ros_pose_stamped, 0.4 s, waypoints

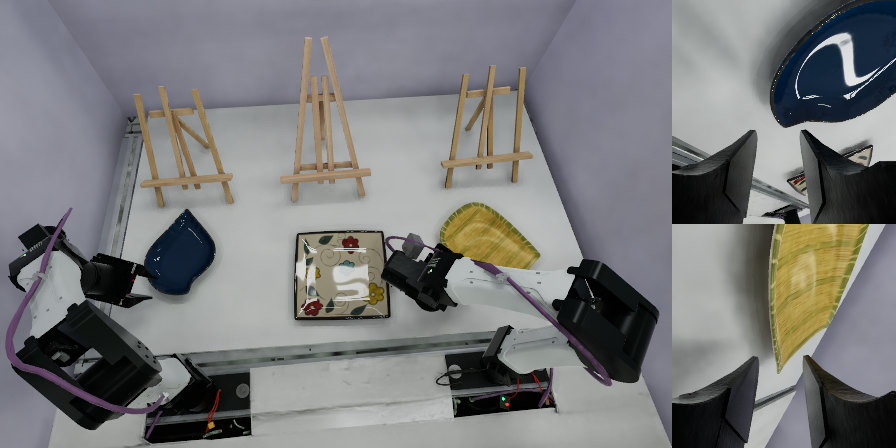R 193 -278 63, 57 -52 -63, 45 -44 77, 35. L 212 411 80, 25 -11 -96, 90 -34 27, 36. Camera -95 26 884, 47 -3 -88, -8 -100 -1
right_pose: {position: {x: 0.1929, y: -0.2777, z: 0.0632}, orientation: {x: 0.831, y: 0.356, z: 0.175, w: 0.391}}
right_gripper: {position: 0.0347}
left_pose: {position: {x: 0.2117, y: 0.4112, z: 0.0801}, orientation: {x: 0.816, y: 0.561, z: 0.070, w: 0.117}}
left_gripper: {position: 0.0360}

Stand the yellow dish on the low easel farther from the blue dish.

right_pose: {position: {x: 0.2160, y: -0.2881, z: 0.0404}, orientation: {x: 0.827, y: 0.359, z: 0.172, w: 0.396}}
right_gripper: {position: 0.0343}
left_pose: {position: {x: 0.2116, y: 0.4112, z: 0.0800}, orientation: {x: 0.816, y: 0.561, z: 0.069, w: 0.117}}
left_gripper: {position: 0.0357}
